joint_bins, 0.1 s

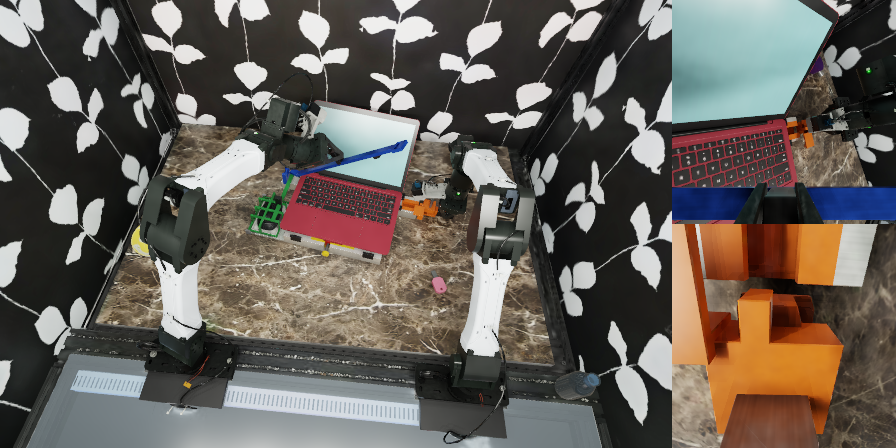R joints 1 134 111 -66 0 -80, 456 -300 31, 1 0 -100, 99 -17 1, 18. L joints -21 114 96 -21 33 -29, 471 19 214, 40 -75 -53, -32 -65 69, 16. Camera -175 -28 909, 54 4 -84, 9 -100 2

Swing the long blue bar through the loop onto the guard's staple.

129 128 128 129 128 129 0 128 128 128 128 128 128 0
